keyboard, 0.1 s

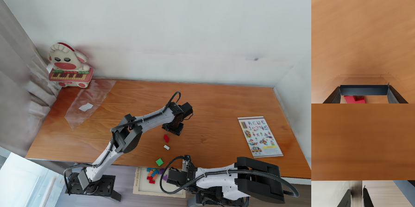R 157 932 163, 3 97 25, 100 -1 -7, 14. L 102 878 409, 4 100 7, 89 0 -46, 59. Camera 906, 1 82 57, 100 -1 0

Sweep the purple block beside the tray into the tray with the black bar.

R> x14 L> x14
